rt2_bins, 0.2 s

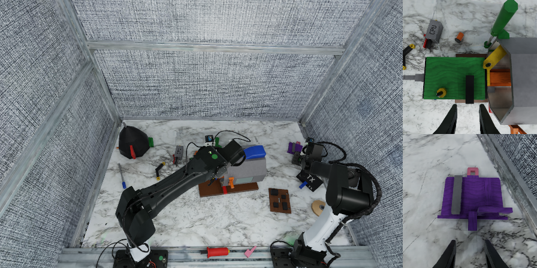R 449 -449 38, 65 -25 -72, -36 -93 0, 34. L 300 39 215, 54 4 -84, 12 -99 3, 27. Camera -92 98 900, 63 -3 -78, -1 -100 3

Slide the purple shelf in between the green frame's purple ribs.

0 128 128 128 128 128 128 159 128 128 128 128 128 128 179
